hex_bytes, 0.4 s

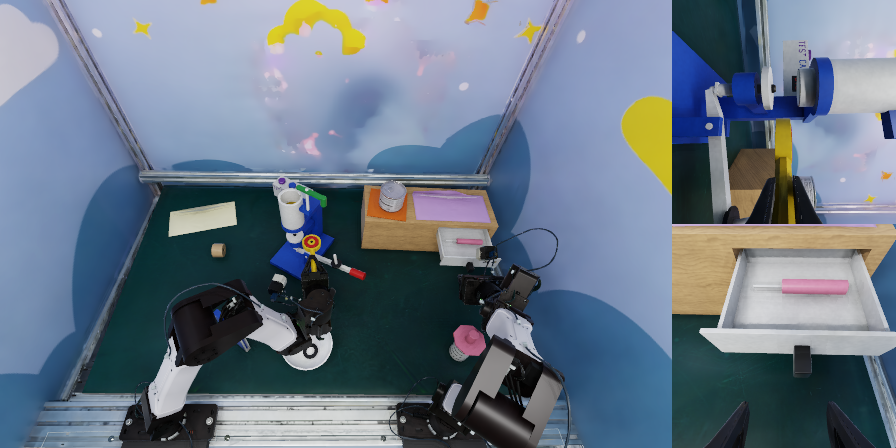R 379 766 447, 0 61 80, 100 1 -1, 56. L -47 742 482, -13 2 99, 2 -100 2, 13. Camera 880, 2 77 63, 100 -2 0

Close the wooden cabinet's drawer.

8CA8C5A0676C80C87565C7FE8017F88017FC7F4FFF
